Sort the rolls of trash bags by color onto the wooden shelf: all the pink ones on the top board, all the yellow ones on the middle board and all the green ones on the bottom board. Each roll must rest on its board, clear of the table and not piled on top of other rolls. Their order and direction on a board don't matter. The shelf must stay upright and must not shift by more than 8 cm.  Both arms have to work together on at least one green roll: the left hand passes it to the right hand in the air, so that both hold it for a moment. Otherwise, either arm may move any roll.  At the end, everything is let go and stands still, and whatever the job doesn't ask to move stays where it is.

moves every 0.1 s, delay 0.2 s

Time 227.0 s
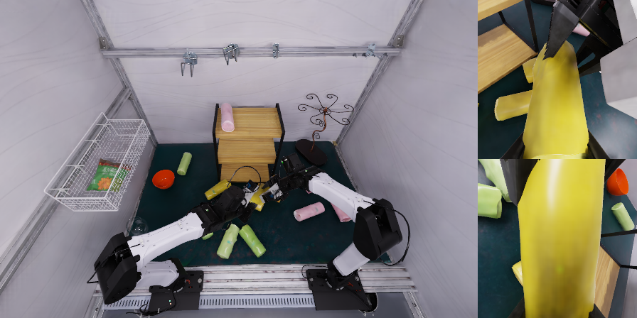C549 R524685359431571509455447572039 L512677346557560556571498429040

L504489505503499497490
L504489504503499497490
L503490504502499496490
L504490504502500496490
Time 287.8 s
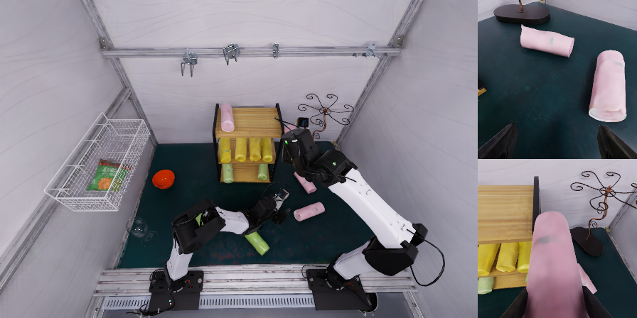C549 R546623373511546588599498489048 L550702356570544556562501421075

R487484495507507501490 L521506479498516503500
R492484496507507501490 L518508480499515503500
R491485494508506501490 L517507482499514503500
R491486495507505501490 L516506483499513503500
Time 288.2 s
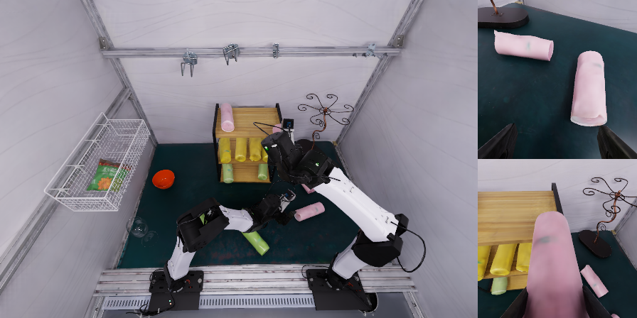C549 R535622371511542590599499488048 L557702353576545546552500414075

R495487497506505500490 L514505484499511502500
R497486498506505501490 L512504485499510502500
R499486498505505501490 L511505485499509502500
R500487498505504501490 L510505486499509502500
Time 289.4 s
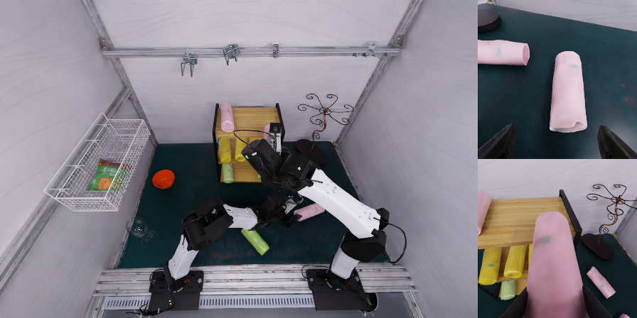C549 R527621369514537592599500485047 L563703350581547535540500408075

R505490500503502500490 L502503494
R504495500 L501501497
R502499500
hold
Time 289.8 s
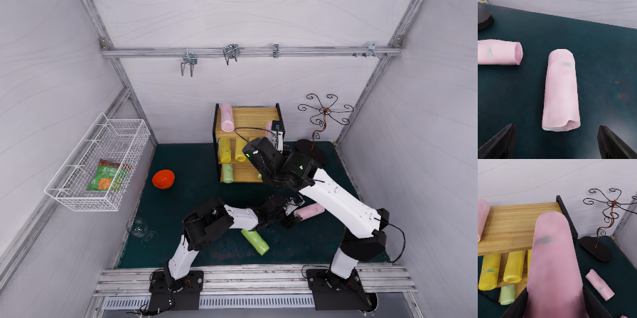C549 R528618369515535593599501483047 L563703348582547532536500407075

hold
hold
R497498500502497500490 L511510503
R495496500505495500490 L521520506
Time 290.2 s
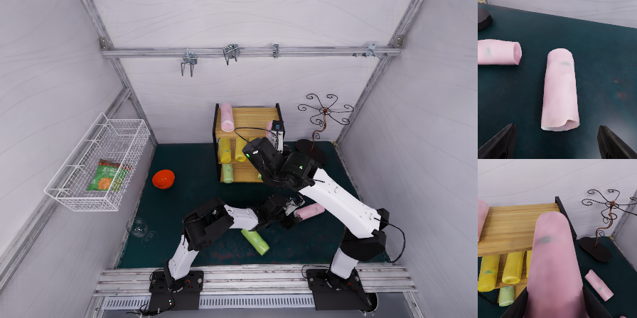C549 R528618369516535592599500483047 L563704348582547532536500407075

R494492500507494501490 L525525508
R496486513507495503490 L524527509
R499482528506497505490 L523522511
R500485540504498505490 L517510510502498497500
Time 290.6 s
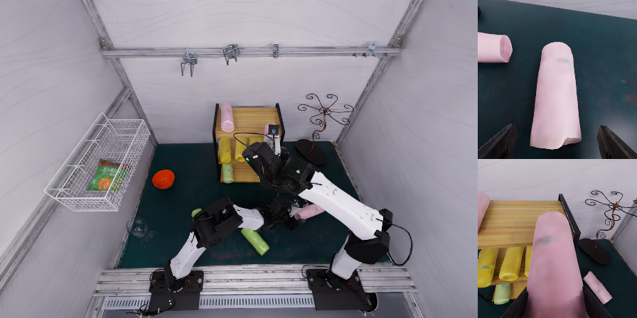C549 R527621370514532594599496487047 L570713349581550530534500406075

R500491548502498504490 L510502507501498497500
R493495543501496503490 L504495505501498497500
R488499543500494503490 L504491506502497496460
R489500544500493503490 L503493505501497497460
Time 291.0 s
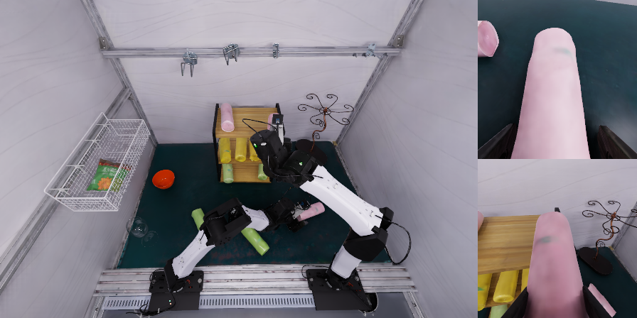C549 R530617382517528594599498483047 L574718350581550529534500406075

R491497541501494504490 L501495504501498497460
R492501542501494504490 L502495503501498497460
R491505542501494504490 L502495503501498498460
R491507541502494504490 L501495503501498498460
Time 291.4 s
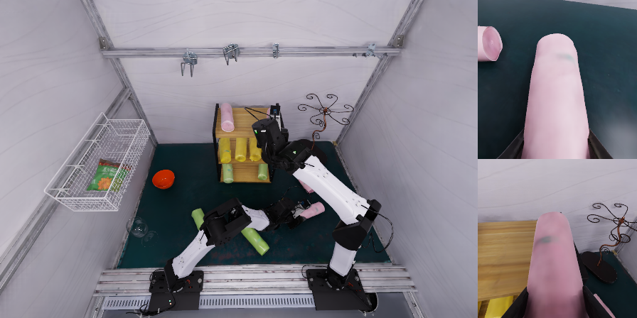C549 R531619394517530594599497484047 L574717351581550530535500406043

R491511543502494504490 L502495502
R491512544502494504490 L501495502
R490506533502494505490 L501496502
R491504528503494505490 L501495502
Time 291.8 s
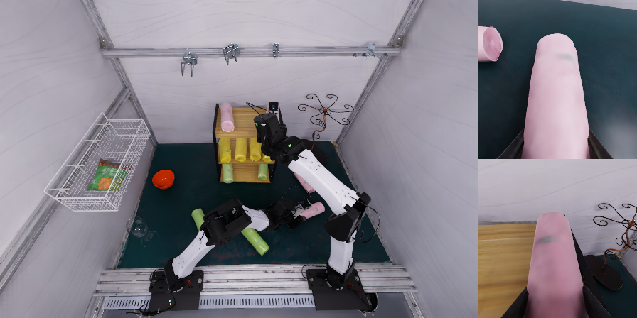C549 R531625405517531594599495484047 L574717351581549531535500407043

R491501523503494506490 L501495501
R491500521504494506490 L499488500
R492504521502495505490 L498480500
R491503516502495504516 L496466499
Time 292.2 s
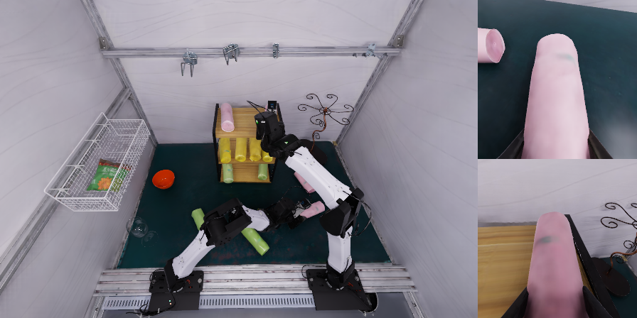C549 R531628411515530594599497485047 L575717351581549532536500407043

R491503512501495503516 L494451498
R491503511501495503515 L493439498
R492505509500495503500 L489433501502499497490
R492506508499495502500 L483438503502498498490
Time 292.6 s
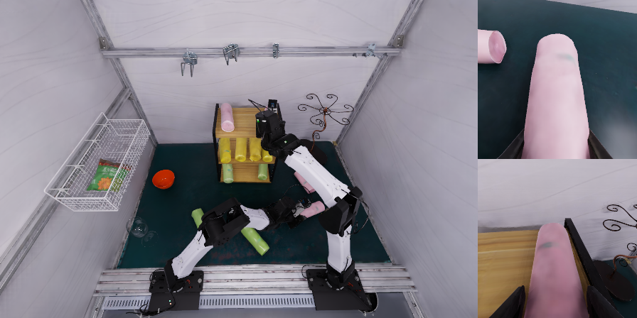C549 R531627413515528595599499485062 L574710351581549532536500407043

R492507508499496502500 L481453503502497500490
R492508498498496501500 L472462505502495501490
R493506487499497501500 L464468510503493502490
R494503482 L465475511503493502490
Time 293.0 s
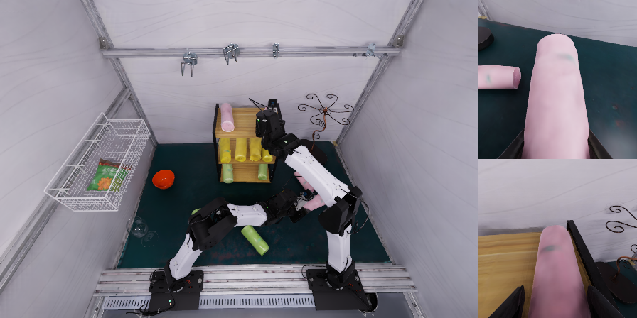C549 R531627414513528595599500486062 L572694350583544534537502407043

R496497471 L462472515504492500490
R496485460502498502500 L459470515506491499490
R497484459 L461472513506492499490
R499483459502500503500 L460469515507491497490
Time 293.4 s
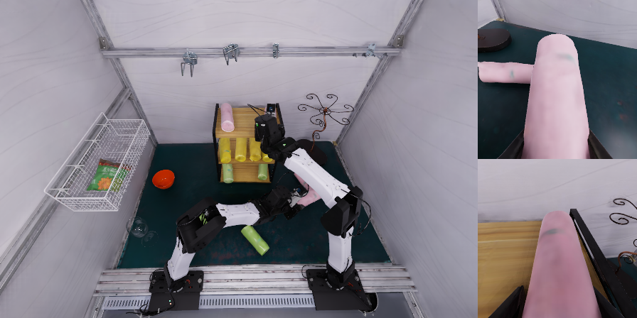C549 R529632410512531595599498489062 L562689353579545541544503410043

R502484459502502503500 L458468516508491496490
R505487460501503502500 L457471515508491496490
R514493458498502502513 L457470515508491495490
R525498457496502503513 L458469514508491495490
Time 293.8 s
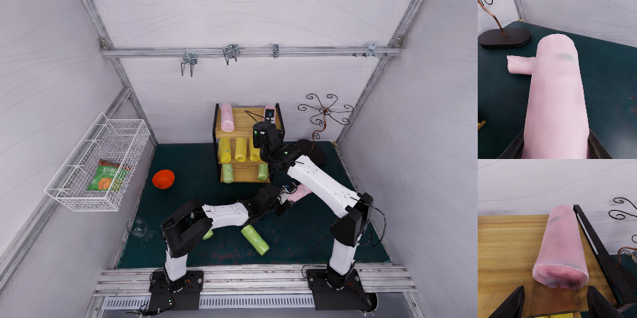C549 R526629399509530595600499491062 L550685356576543549552506415043

R534503454494502503507 L457469513508491495490
R527500463496502503500 L467472511507493495490
R523504463494500504500 L467473510507493495490
R521512463492498503500 L465474509506492495490
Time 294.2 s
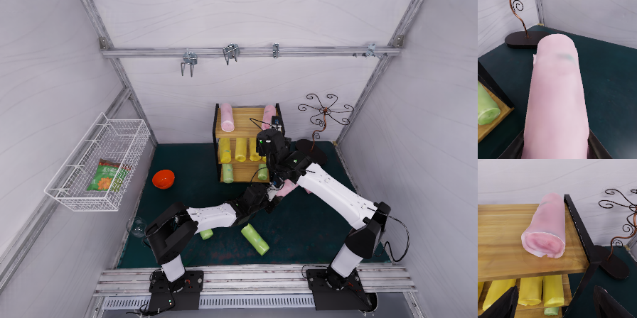C549 R533629388509533594600501490074 L539680360572538557560507420043

R524521458490496502500 L458473509505491496490
R519515464492497502500 L465474509505492496490
R511517464493496502500 L467472508504492496490
R503523463493495501500 L466476506502492496490
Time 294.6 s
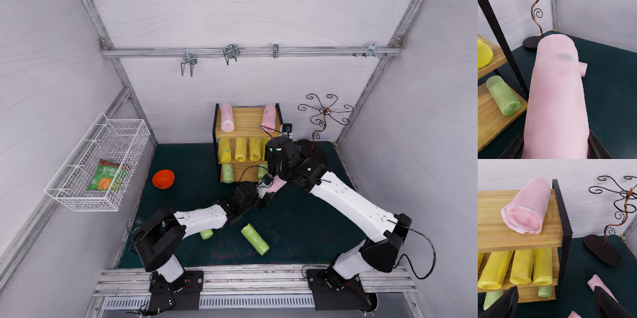C549 R540633379507540591600502492074 L529675362569533564566508425043

R501535459492494499500 L462477506501491497490
R502527466493495499500 L466481505500491498490
R501524468495495500500 L469480504499491498490
R499524467496495499500 L469482503497490499490
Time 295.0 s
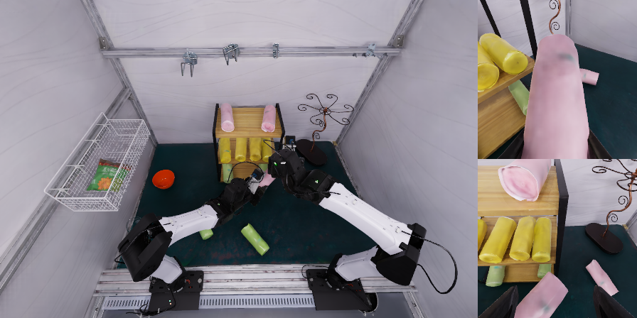C549 R540642369502546589600501497074 L521667365565528570572507431043

R497530463496494498500 L466480503497489499490
R498522470498496499500 L470480503498490499490
R500521472499496499500 L474474503498490499490
R501522471501496499500 L476469503497489499490
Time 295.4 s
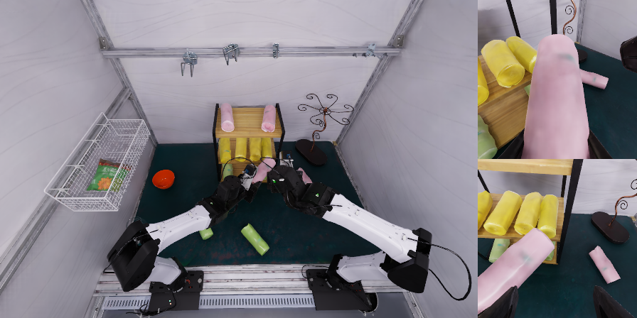C549 R537651360496550586600498506074 L514663365560528575577504437043

R500526467501495499500 L474463503497487499490
R501518474502497500500 L476467502498489499490
R500516476503497501500 L476469501497488499490
R500518475504496501500 L478472500495487500490
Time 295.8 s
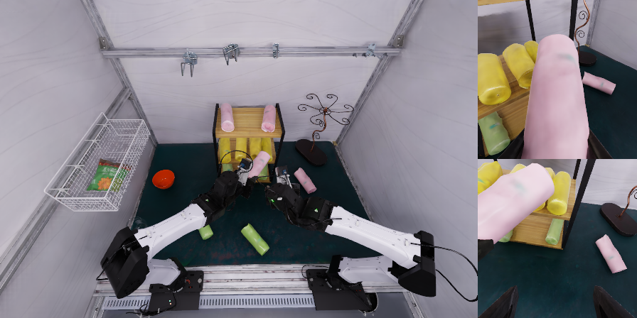C549 R535661350491553584599494514074 L510654367553529580583502444043

R499524470504494501500 L478468499495485500490
R501517477503496501500 L480472498496487500490
R500516479504496503500 L482474496496487501490
R500518477504495503500 L483476495495486502490
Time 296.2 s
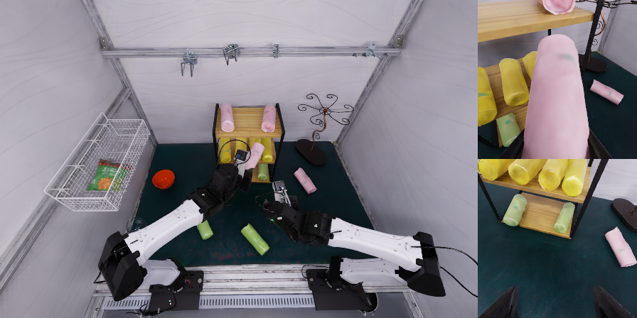C549 R533670342484553583597492523074 L506644368544530585589499454043

R499525472504493503500 L484471495495484502490
R500518478503495503500 L486478497495486502490
R500517480503495504500 L486484497495485503490
R500519479503494505500 L486487497494484505490
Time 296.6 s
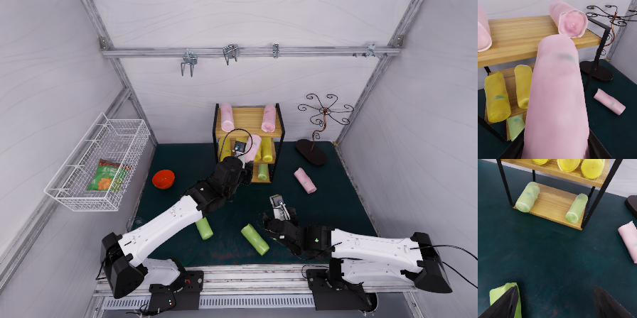C549 R531679333476552582594492533074 L505633367535531589593496465043

R499525474503492505500 L488483496494482505490
R500519480503494504500 L487484496496485504490
R498518480502494505500 L484486497496483504490
R497519479502493507500 L483488497496482505490
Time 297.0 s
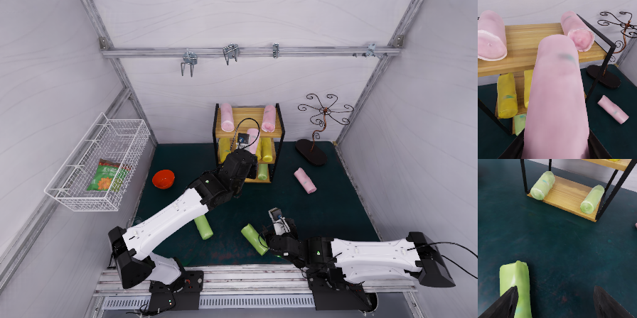C549 R530688325466552579590493543074 L507627367524534591597495477043

R498524475502491506500 L486485498497481505490
R499519480502493506500 L486490496497484505490
R497513483501494507500 L483493496498484506490
R496509485501496507500 L482496496498485506490
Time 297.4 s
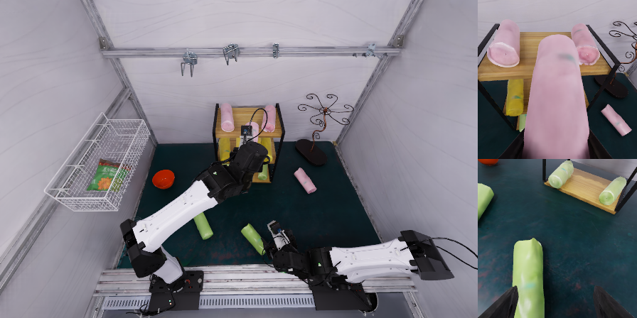C549 R528697317457552574584494554074 L508621368512535593599494490043

R498510486501496506500 L483496497499487506490
R499510488501497505500 L484497496499489506490
R501509491501498504500 L484498496499490507490
R501507493501499504500 L485497496500491506490
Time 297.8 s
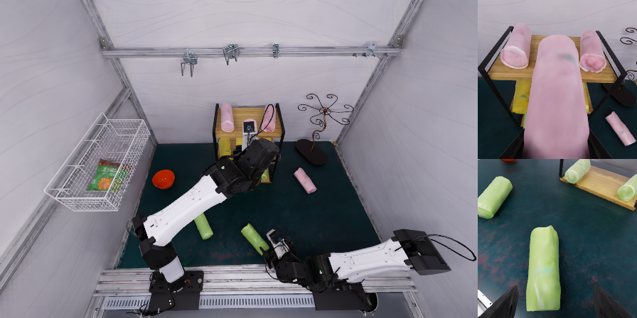C549 R526701312449550570580498560074 L508619368502535593600494500043

R502505495501499503500 L485498496500492506490
R503505496 L485499496499493506490
R503505496502499502500 L486497496499493506490
R503507495 L487497496499493506490
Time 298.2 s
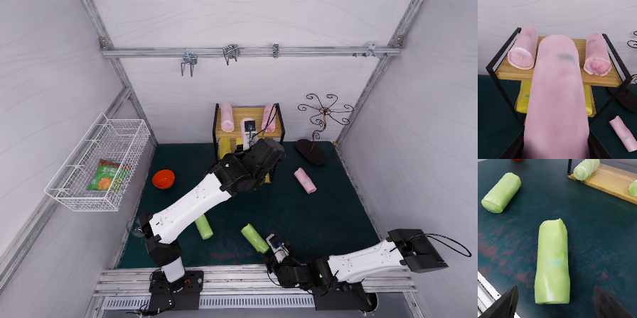C549 R525703309445549568578500563074 L507617368497535594600495505043

R505506497502500501500 L487499496499494506490
R505502499 L486501496499495507490
R505500501 L485502496499496507490
R506500502 L486501496499496506490
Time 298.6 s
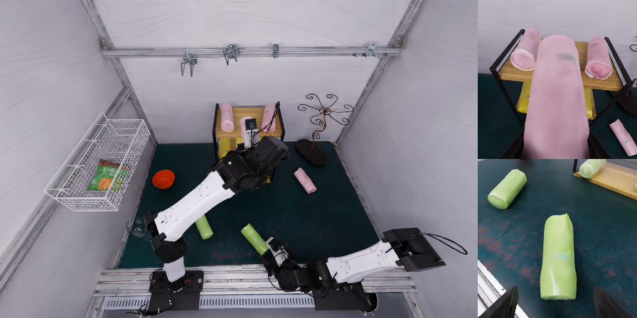C549 R525705308443549566576501565074 L508616368494535593599494508043

R506500502 L487501496499496506490
R507500502 L487500496500497506490
R505500502 L489500497500497505490
R504499502 L492501497500498504490
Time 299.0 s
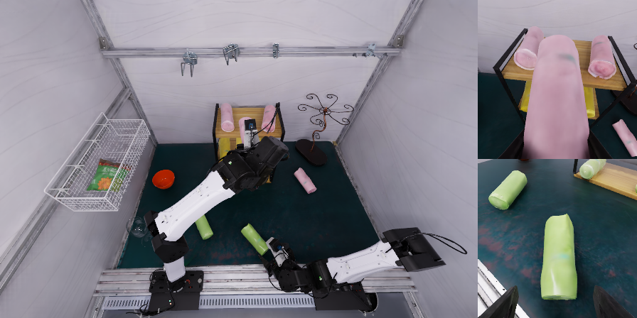C549 R525705308443548567576501565074 L506616368492535593599496510043

R503500502 L494501497499499503490
R502501501 L496500498
R502501500 L498499499
L499498499
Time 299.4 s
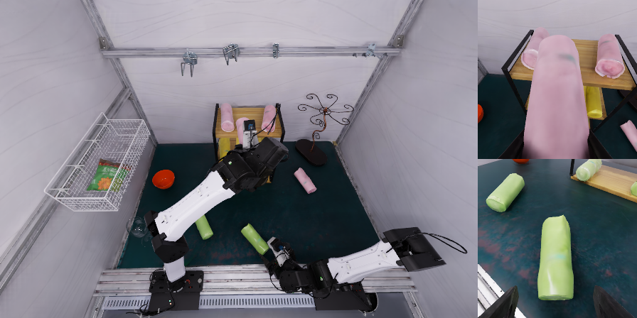C549 R526704308443547568577501564074 L505617368489535593599500512043

L499497500
L499497500
L499497500
L500497500
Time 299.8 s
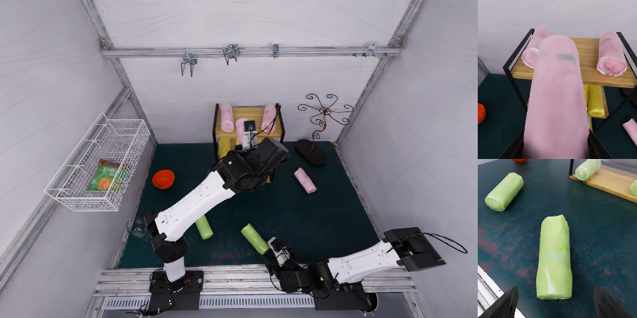C549 R526704308444547568577500564074 L504617367488536593599501512043

L500497500
L499497500
L500498500
hold
hold
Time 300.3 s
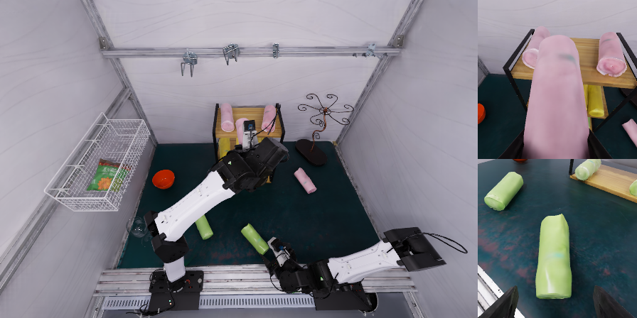C549 R526704308444547568577500564074 L504617367489535593599501512043

R494509505 L499499515500502499490
R490518510 L497500530499503499490
R485525513 L498502542498504499490
R485517509498499503500 L501504534498504500490
R480508506498497507500 L509506536498505501490
R476504507498497509500 L513511541497505502490
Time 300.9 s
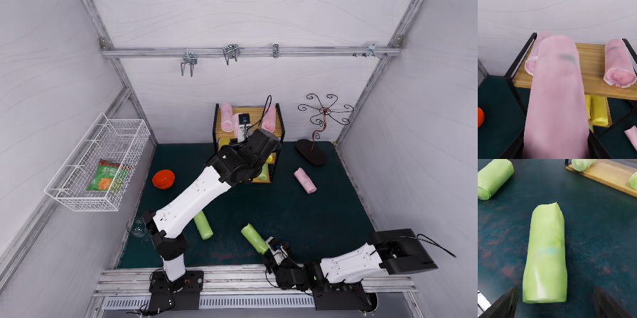C549 R527714312449550570579494561074 L499615376488535593599498513043

R478512510499497506500 L513512549497505502490
R483509507499497505500 L509514540497504503490
R484500502499496506500 L509518538498504503490
R486494500499496507500 L510519539498505502490
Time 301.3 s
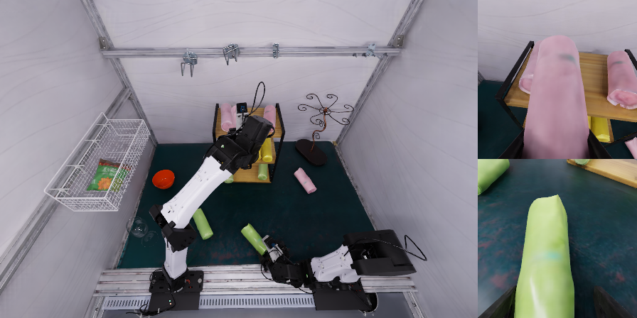C549 R523719315449550570579496561074 L499615388489536593599498513043

R489497500499497505500 L510520547499505501490
R493500501499498503500 L508519542499503500490
R495501500499498501460 L508524541499504501490
R496500500499498501460 L510525541499504500490
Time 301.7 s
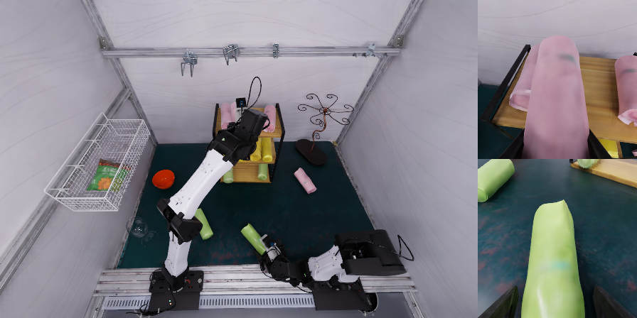C549 R521717315445547569578500562075 L498618398489537592599500512043

R496501500499498501460 L510520534500504500490
R497501501499499500460 L508522532500504500490
R497500501499499500460 L508522528500504500490
R497500500499499500460 L508519524500504500490
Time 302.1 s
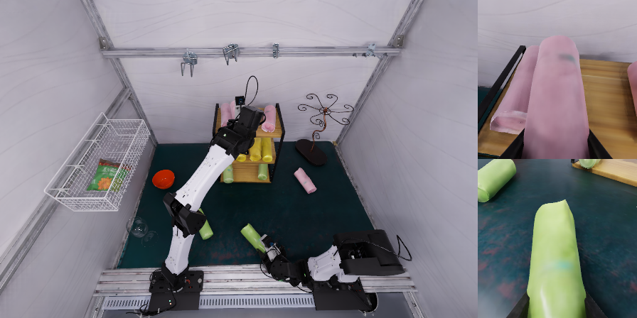C549 R520717315444547568578500563041 L498623406489537592599500512043

R498500500 L507519522500503500490
R498499499 L508519518499503500519
R498499499 L509520515498503501519
R499490498 L509519513498503501517
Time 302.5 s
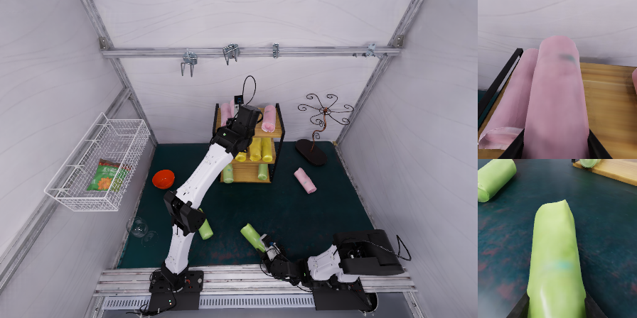C549 R520717315444547568577501563041 L497623409490536593599499511043

R500482497 L507522511496503502500
R501468496 L508524503496502503500
R503458496 L508525496495502503500
R505457497 L508522488495502503500
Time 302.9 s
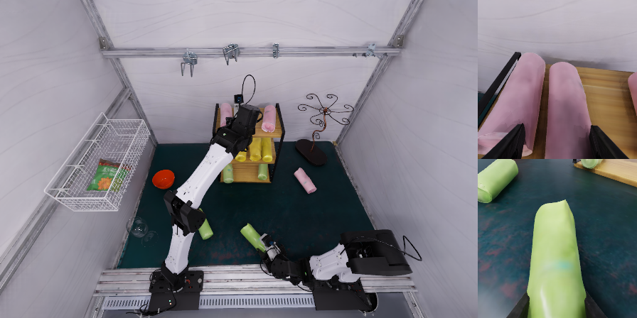C549 R520713315443548567577502564041 L498623410491534594599497510060

R508462506502508497490 L505518476494502503500
R511469516503515495490 L504516466494501504500
R511479518504516495490 L503515469494501504500
R509480528505520498490 L503513467494500504500
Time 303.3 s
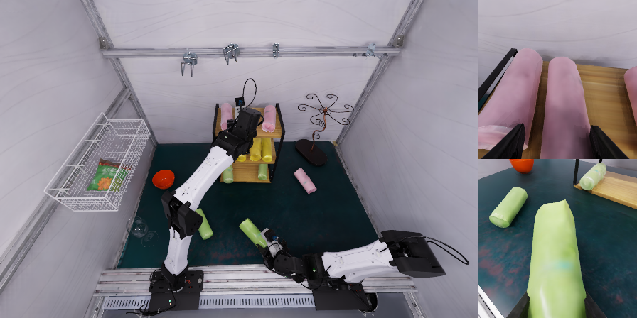C549 R519699315443547568578504563041 L500624406493533594600496509060

R506482538507524500490 L502509467496499503500
R504484535507521501490 L502508472496499502500
R499484536508521503490 L501503473498500501519
R496486539508521504490 L498500476498499500519
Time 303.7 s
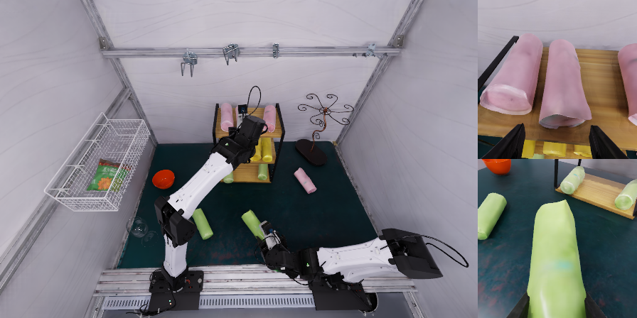C549 R519696323458547577587498549041 L502626397493536593600500508060

R494486541508522505490 L498503477498499501510
R491487542509521507490 L499502478
R490488543510521509490 L499504479497501501500
R489490546511521509490 L498504480497501501500
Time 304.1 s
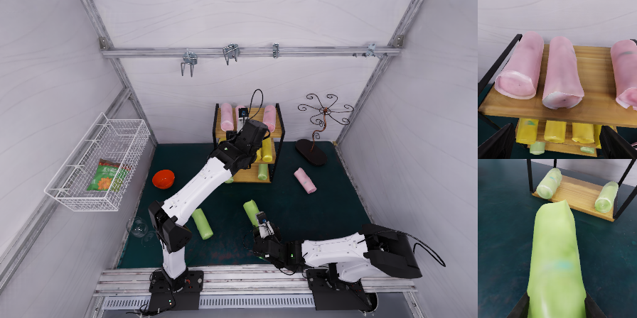C549 R517698334473546584594494534041 L502623390493535593600499508079

R490492547511521508490 L498503481497501501500
R491493546512521508490 L498503482497501501500
R491492544512520509490 L499503483497501502500
R495491533511517508490 L499506487497501502500
